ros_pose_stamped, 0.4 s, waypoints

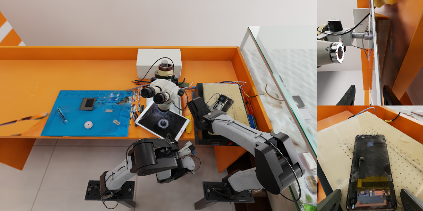R 327 -228 132, 62 -55 -56, -67 -74 -1, 88. L 240 -4 34, 99 16 -5, -5 0 -100, 41. Camera -121 39 841, 57 1 -82, 1 -100 -1
right_pose: {position: {x: 0.3269, y: -0.2282, z: 0.1316}, orientation: {x: 0.825, y: -0.320, z: 0.437, w: 0.165}}
right_gripper: {position: 0.0884}
left_pose: {position: {x: 0.2401, y: -0.0039, z: 0.0337}, orientation: {x: -0.550, y: 0.473, z: -0.443, w: 0.526}}
left_gripper: {position: 0.0414}

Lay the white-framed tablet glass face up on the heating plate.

right_pose: {position: {x: 0.3248, y: -0.2276, z: 0.1247}, orientation: {x: 0.831, y: -0.315, z: 0.427, w: 0.165}}
right_gripper: {position: 0.0597}
left_pose: {position: {x: 0.2399, y: -0.0037, z: 0.0328}, orientation: {x: -0.546, y: 0.477, z: -0.444, w: 0.527}}
left_gripper: {position: 0.0000}
